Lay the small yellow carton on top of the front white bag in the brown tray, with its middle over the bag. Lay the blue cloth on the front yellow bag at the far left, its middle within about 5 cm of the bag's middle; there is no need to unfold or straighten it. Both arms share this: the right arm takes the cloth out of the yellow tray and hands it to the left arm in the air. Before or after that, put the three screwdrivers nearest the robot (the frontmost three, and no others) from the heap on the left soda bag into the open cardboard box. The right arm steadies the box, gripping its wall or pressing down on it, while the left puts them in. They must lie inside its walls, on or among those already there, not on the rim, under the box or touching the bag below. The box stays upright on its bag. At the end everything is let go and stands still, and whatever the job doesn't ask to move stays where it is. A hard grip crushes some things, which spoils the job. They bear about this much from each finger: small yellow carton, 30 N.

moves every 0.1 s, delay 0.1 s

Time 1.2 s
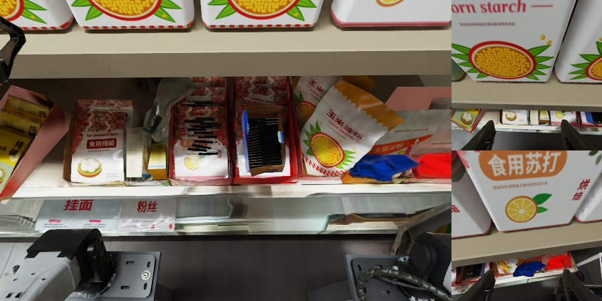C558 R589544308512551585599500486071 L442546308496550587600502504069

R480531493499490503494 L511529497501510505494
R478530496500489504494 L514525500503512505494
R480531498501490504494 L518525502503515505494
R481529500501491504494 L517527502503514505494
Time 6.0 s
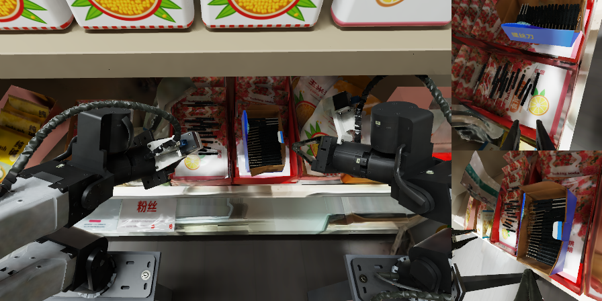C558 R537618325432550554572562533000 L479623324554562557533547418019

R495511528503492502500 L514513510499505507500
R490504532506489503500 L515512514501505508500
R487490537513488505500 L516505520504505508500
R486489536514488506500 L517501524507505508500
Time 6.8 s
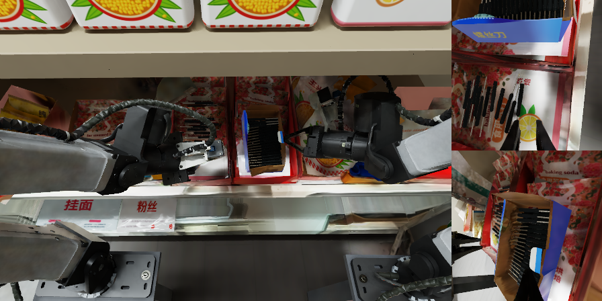C558 R535629337425548546565566538000 L488634328551573545515544411019

R497503504505497500500 L511504515504503507500
R498502502504498500500 L507502511504502505500
R499501502504498500500 L506502510503501505500
R499502501503498500500 L506502510502501504500
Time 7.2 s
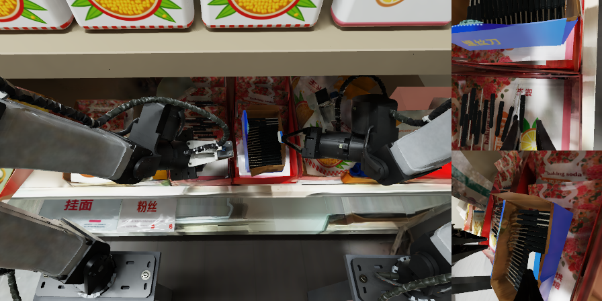C558 R535630338424546546564565540000 L491637330549575544509546411019

R499505500 L507503510502502504500
R499506499 L507503510502502505500
R499506498 L507504508502502505500
R500507498 L506502508502501504500
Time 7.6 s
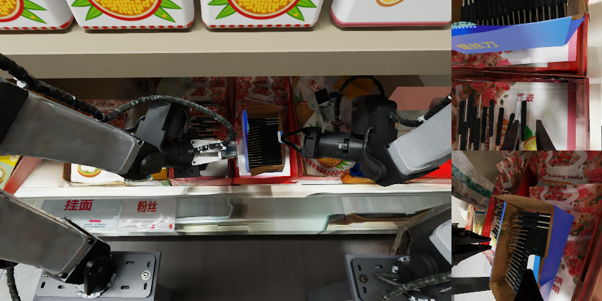C558 R534630339423545546563565542000 L493638332548576542505546411019

R501507498 L503501506501500503500
R501506498 L501500505
R501506497 L501499505
R501507497 L501500504
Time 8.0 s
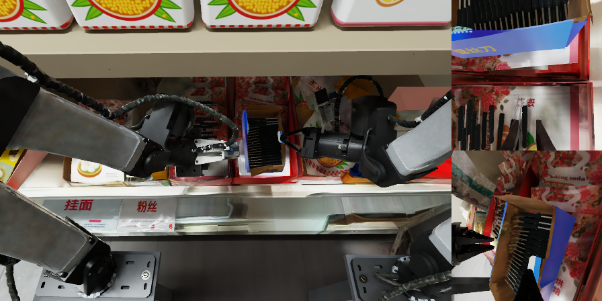C558 R534630339423544546563565543000 L494639332548577542503546411019

R501507497 L501500504
R501506497 L501500503
R501506498
R501506498
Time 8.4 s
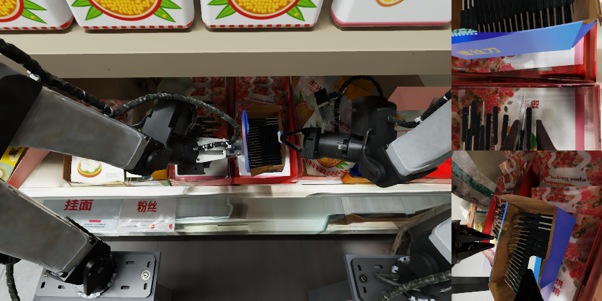C558 R534630339423543546563564544000 L494638334547577543503548412019

R502506498 L498502499
R502506498 L499502498
R501506498
R501506498
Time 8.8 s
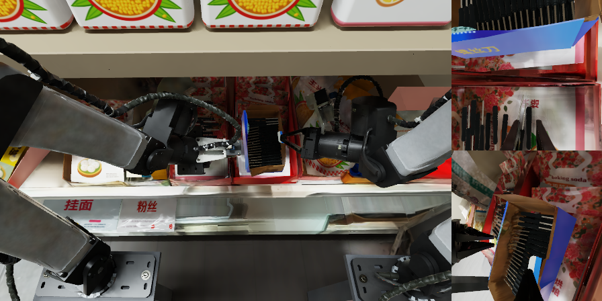C558 R534630339423543546563564545000 L494639334546577543503547412019

R501505498
R501505498
R501505497 L502502501
R501505497 L504504501501501500500
R501505497 L505505502
R501505498 L504503505
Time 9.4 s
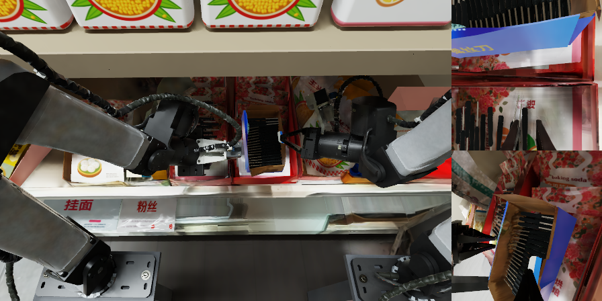C558 R534630339423543546563564545000 L494640333546579542502546411019

R501504498 L503501507503500498500
R501504498 L502500508503499498500
R501504498 L503500508503500498500
R501503498 L502501507502500498500
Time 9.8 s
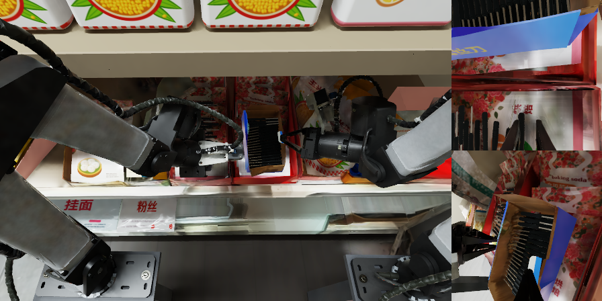C558 R534630339423543546563564545000 L495642333546579542502546411019

R501504498 L500500500500500500500
R501504498 L500500500
R501503498
R501504498
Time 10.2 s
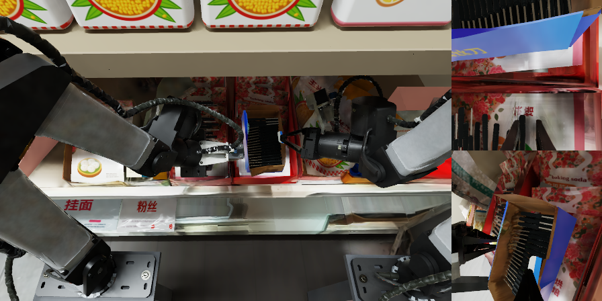C558 R534630339423543546563564545000 L495642334546578542502546411019

R501504498 L499502499500500500495
R501503498 L498504498499500501495
R501504498 L499504498499500501494
R500503498 L499504498499500501495
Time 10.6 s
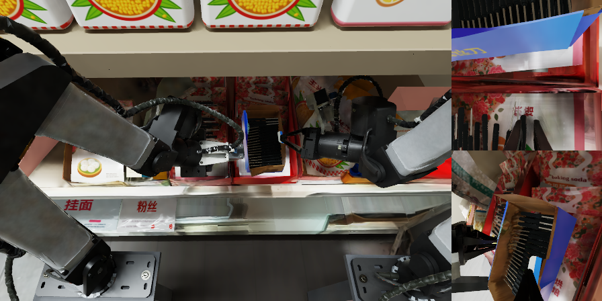C558 R534630339423543546563564545000 L495642334546578542502546411014

R501503498 L498504498499500501495
R501503498 L498504497499500500495
R501504498 L498505496498500500495
R500504498 L498505495498500501495
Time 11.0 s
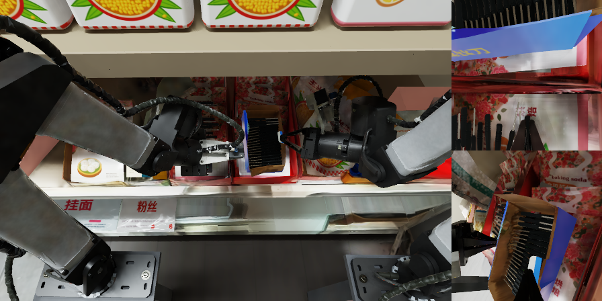C558 R534630339423543546563564545000 L495642334546578542502547412005

R501503498 L499505495
R501503498 L498505495
R501503498 L498502494498501501507
R501503498 L498500493
R501503498 L498500493
R501503498 L498500493
R501503498 L498500493
R501503498 L498500493
R501503498 L498500493
R500503498 L498500494
R500503498 L499499497
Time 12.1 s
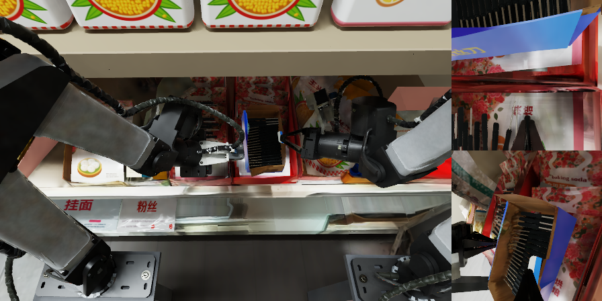C558 R534630339423543546563564545000 L495642333545579541501546411005

R501503498
R501503499 L501498502
R501503498 L502497503
R501503498 L502497503
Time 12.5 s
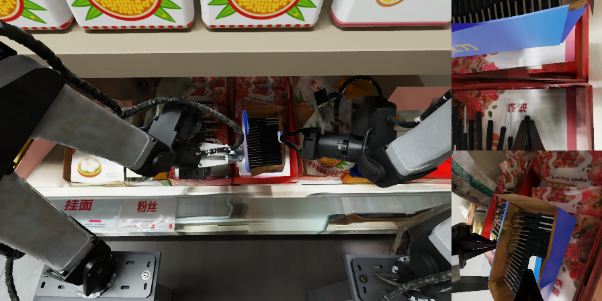C558 R534630339423543546563564545000 L494643332545580540500544410005

R501503498 L502497502
R501503498 L502497503
R501503498 L502497503
R501503498 L502497503
R500503498 L502498502
R500503498 L502498502
R501503498 L502498502
R501503499 L501498502
R501503499 L501498502
R501503498 L501499501
R501503498
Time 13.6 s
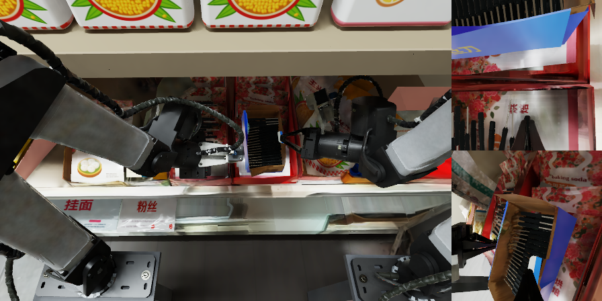C558 R534630339423543546563564545000 L495642332545579540500545411005

R501503498
R501503498
R501503498
R501503498 L503488494496496496500
R501503498 L506476488493492493500
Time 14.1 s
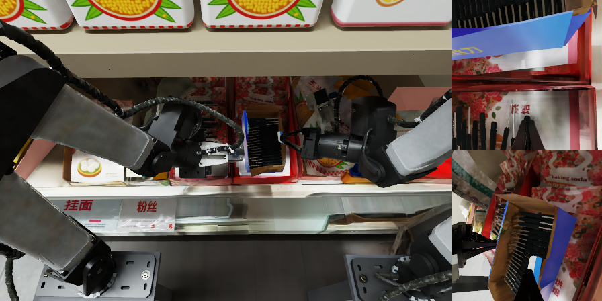C558 R534630339423543546563564545000 L495642332546579541501545411005

R501503498 L509473489490487489500
R501503498 L508478491486484488500
R501503498 L506490496483482488500
R500503498 L507493501482482487500
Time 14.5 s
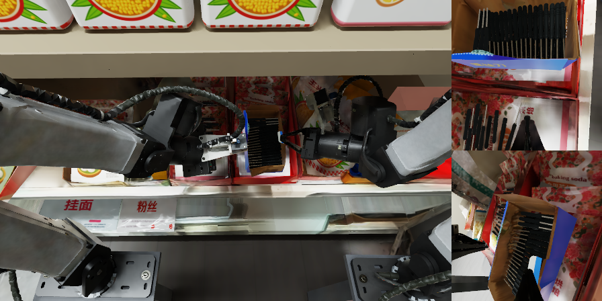C558 R534630339423543546563564545000 L498633330551576541514540409005

R500503498 L509490505483481486500
R501503498 L510487508484481485500
R501503499 L510486509485481484500
R501503499 L509487510485481484500
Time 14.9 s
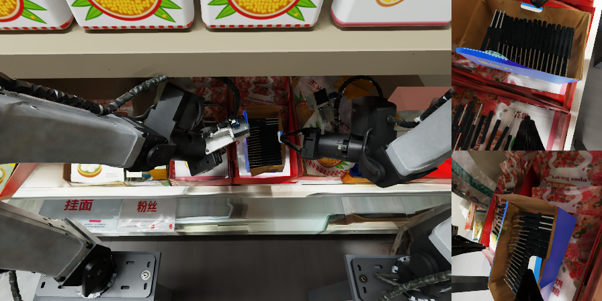C558 R534630339423543546563564545000 L500631330554575539533523409005

R501503498 L510487510484480484500
R501503499 L512485512485480484500
R501503499 L521486514488479485500
R501503499 L529489515491478487500
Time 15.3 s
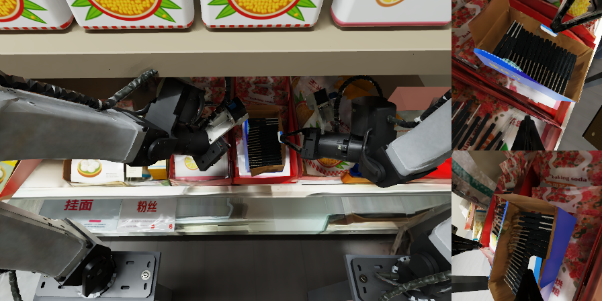C558 R534630339423543546562564545000 L503628332558572539551505414005

R501503499 L539492517495477491500
R501503498 L543494521498475494500
R501503498 L536494525501475496500
R501503498 L530497527502474498500
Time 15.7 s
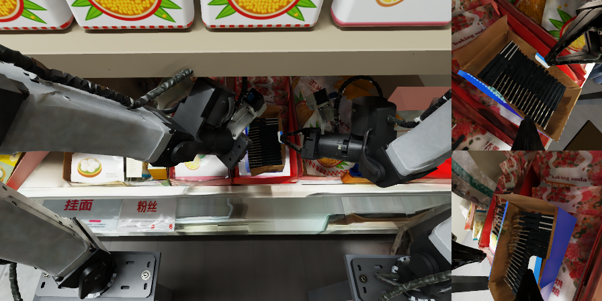C558 R534630339423543546562564545000 L516626332558570542563494423005

R501503498 L522501526503475500500
R501503498 L518503524503477501500
R501503498 L511503520502481501500
R501503498 L505506518502484503500
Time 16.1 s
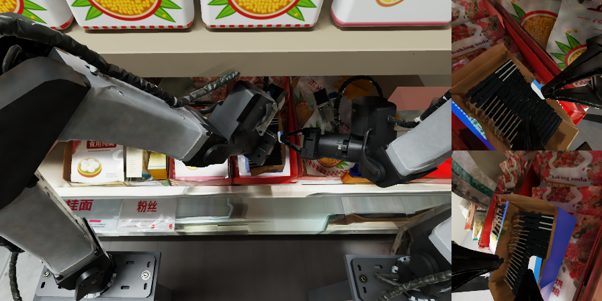C558 R534630339423543546562564545000 L525627336550569551575494435005

R500503498 L499509516501486504500
R500503498 L496513514500487506500
R501503498 L495514511499488507500
R501503499 L496513510500490507500
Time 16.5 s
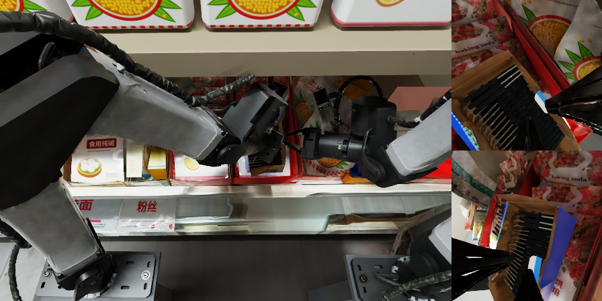C558 R534630339423543546562564545000 L527629338544570556582495442005

R501503499 L496513509500491507500
R501503498 L495514509500491507500
R501503499 L495512509500492507500
R501503499 L495509508500493505500
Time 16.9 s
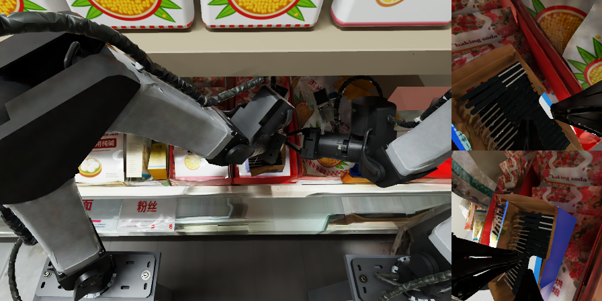C558 R534630339423543546562564545000 L527632339539573557585497447005

R501503499 L495505507501494504500
R501503499 L496504507501495504500
R501503499 L496504507501496504500
R501503498 L497504506501496504500
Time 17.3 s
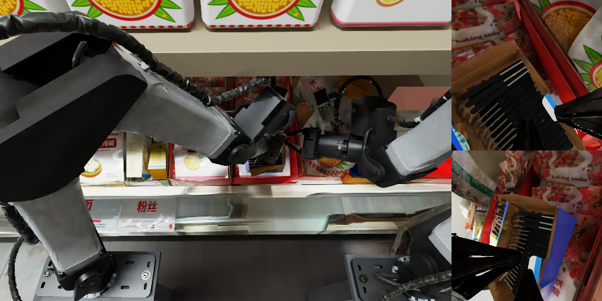C558 R534630339423543546562564545000 L527632339536573557586498449005

R501503499 L497504505501497503500
R501503499 L497503503501498502500
R501503499 L498502501
R501503499
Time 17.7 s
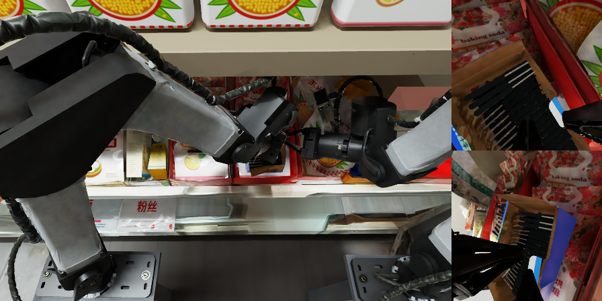C558 R534630339423543546562564545000 L526633341533574559587501451005

R501503498
R501503498
R501503498
R501503498 L501500500500500500514
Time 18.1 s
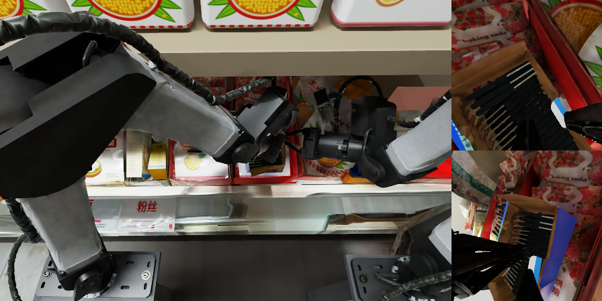C558 R534630339423543546562564545000 L526633341532574560587501451005

R501503498 L501500500500500500512
R501503498 L501500500500500500507
R501503498
R501503499
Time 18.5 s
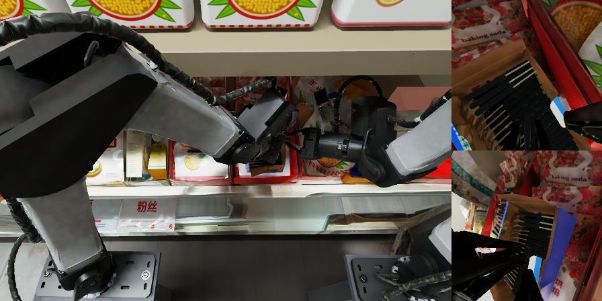C558 R534630339423543546562564545000 L526634341532574559587501451017

R501503499
R501503498 L500488497502506496500
R501503498 L500477494503511492500
R501503498 L490473488503518491500
R501503499 L482469487502523490500
R501503498 L472476487501526493500
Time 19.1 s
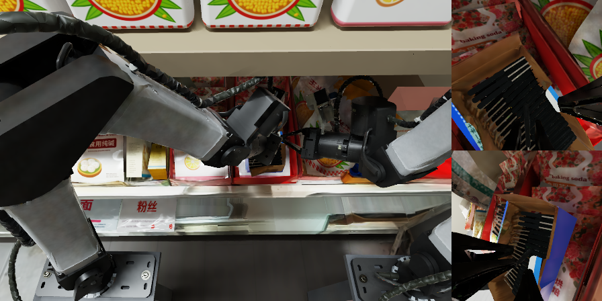C558 R534630339423543546562564545000 L523631338540572557583498444017

R501503498 L468485485499528496500
R500503498 L476494484499525499500
R501503498 L478500482501526503500
R501503499 L477505481504527507500
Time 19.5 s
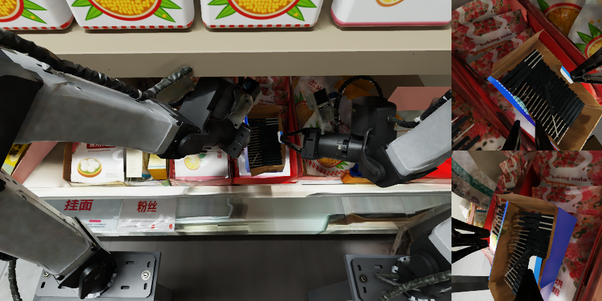C558 R534630339423543546562564545000 L512626338551570549572496431017

R501503499 L473508483507527511500
R501503498 L473509488510527512500
R501503499 L476509489511528513500
R501503499 L476510489512528513500
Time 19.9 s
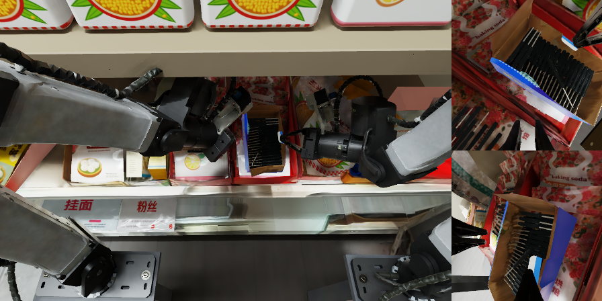C558 R534630339423543546562564545000 L504629337553574543556508418017

R501503499 L476510490512527514500
R501503499 L476510490513527513500
R501503499 L476509491513527513500
R501503499 L476510491513527513500
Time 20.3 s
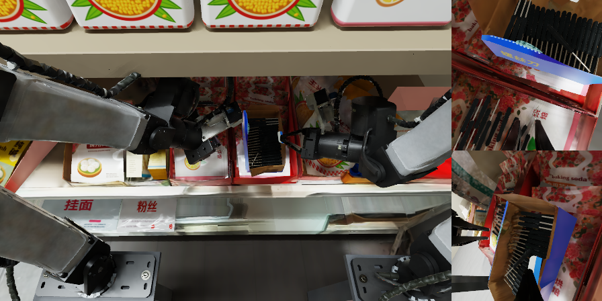C558 R534630339422543546562564545000 L496632337550577540535525410017

R501503499 L478508491512526512500
R501503499 L482507491510524510500
R501503498 L485506490508521509500
R501503499 L492504489505516505500
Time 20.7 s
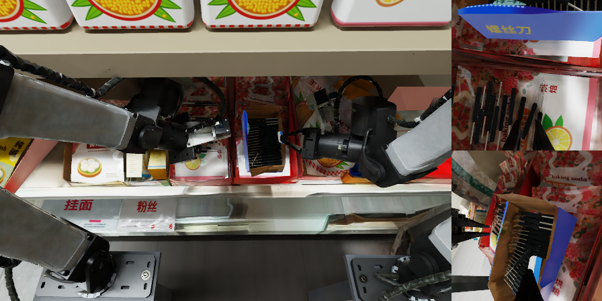C558 R534630339422543546562564545000 L488635338546579540513539409017

R501503499 L494505488503514504500
R501503498 L494505488502512503500
R501503498 L493505489502511502500
R501503499 L492506488502511502500
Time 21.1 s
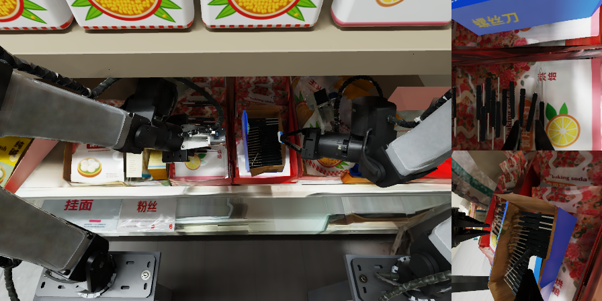C558 R534630339422543546562564545000 L485636339545580540500545411017

R501503499 L493506488502511502500
R501503498 L494505490502511502500
R500503498 L497503491501509500500
R501503498 L500502490500507499500
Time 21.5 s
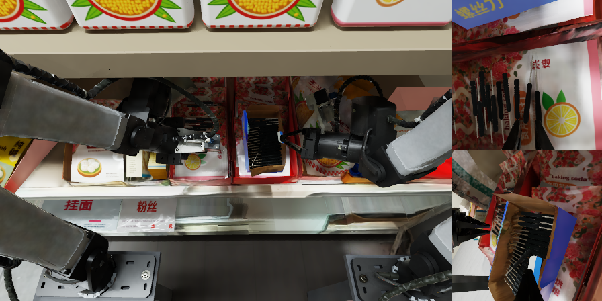C558 R534630339422543546562564545000 L482637338543581540492548413017

R501503499 L502502489498505498500
R501503499 L502502489498504497500
R501503499 L502502489497504497500
R501503499 L502502489497503497500
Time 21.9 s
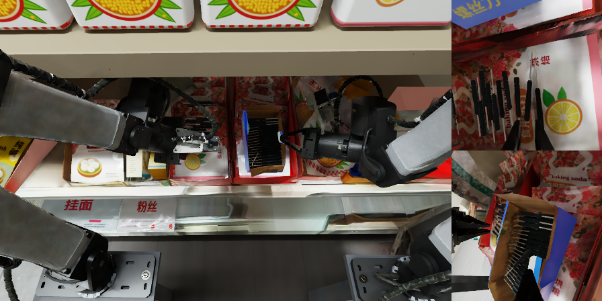C558 R534630339422543546562564545000 L482637338543581540489549413017

R501503499 L502501491498503497500
R501503499 L502500493498502498500
R501503499 L501499497
R501503499 L501497500
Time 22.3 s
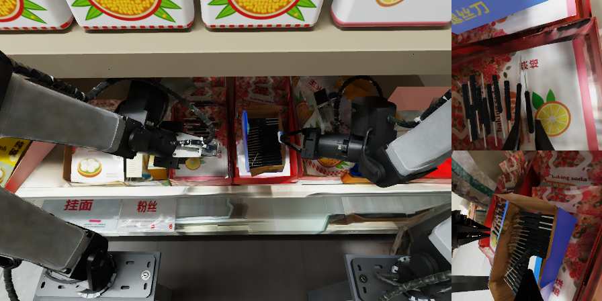C558 R534630339422543546562564545000 L482638336546581537488547412017

R501503499 L500498501
R501503499 L500498501
R501503499
R501503499
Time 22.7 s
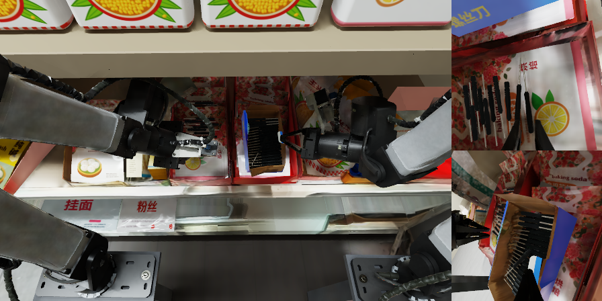C558 R534630339422543546562564545000 L482638335547581536488546412017

R501503499
R501503499 L499502501
R501503499 L498505501499499501500
R501503499 L498507501
R501503499 L498509502
R501503499 L498510503
R501503499 L499510504
R501503499 L499509505
R501503499 L500508505
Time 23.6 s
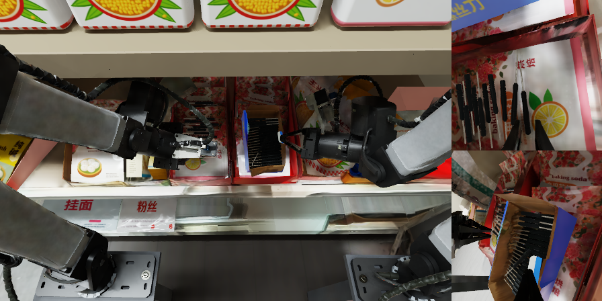C558 R534630339422543546562564545000 L482640335546581535488545412017

R502503499 L500507506
R502503499 L500507506501499500500
R501503499 L500507506
R501503499 L500507506
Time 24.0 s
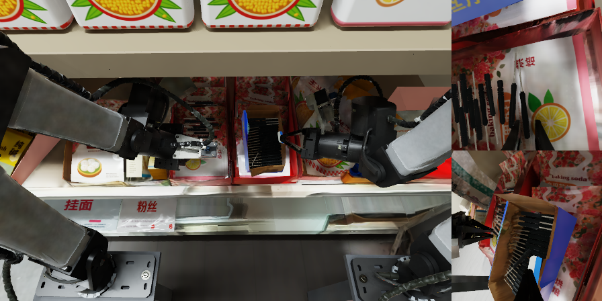C558 R534630339422543546562564545000 L482641336546581535488545412017

R501503499 L500500500500500500500
R501503499 L500500500
R501503499
R501503499
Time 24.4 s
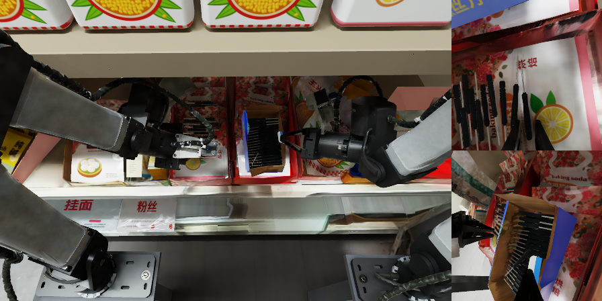C558 R534630339422543546562564545000 L482641336547581536488546412017

R501503499 L500502499499500501495
R501503499 L500504498499500501495
R501503499 L500504499499500501495
R501503499 L500504499499500501495
